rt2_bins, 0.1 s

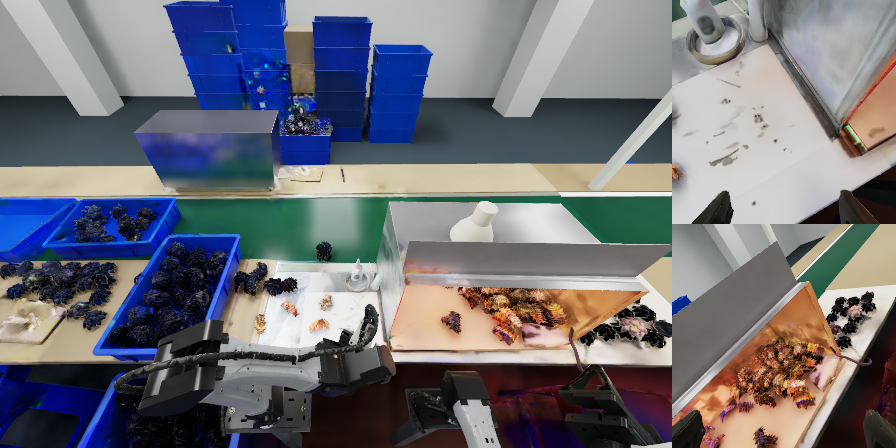R -55 -340 369, 71 -68 -17, -67 -59 -45, 93. L 139 -14 92, 66 -33 -67, -47 -88 -4, 64. Camera -129 73 805, 71 -2 -71, -2 -100 1

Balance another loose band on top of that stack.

0 128 128 128 128 128 128 0 136 136 126 129 131 130 76
